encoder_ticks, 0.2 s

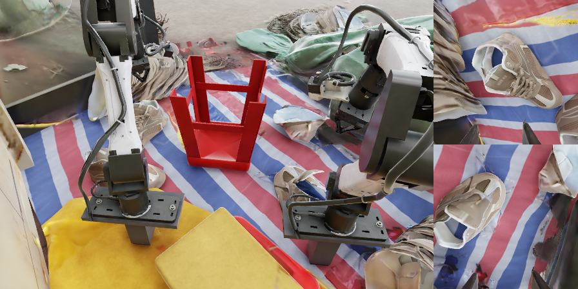R joints -13 55 51 -67 -10 -80, 194 -247 300, 35 10 -93, 88 -38 29, 46. L joints 14 120 104 -58 3 80, 461 336 251, 27 3 -96, -88 -40 -26, 36. Camera -415 0 734, 75 7 -66, 10 -100 0
1902,2673,2623,1285,1939,1142,46,2206,3418,3229,1390,2078,2954,36

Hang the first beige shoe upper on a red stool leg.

1919,2646,2569,1304,1924,1029,45,2206,3489,3285,1421,2057,3067,35
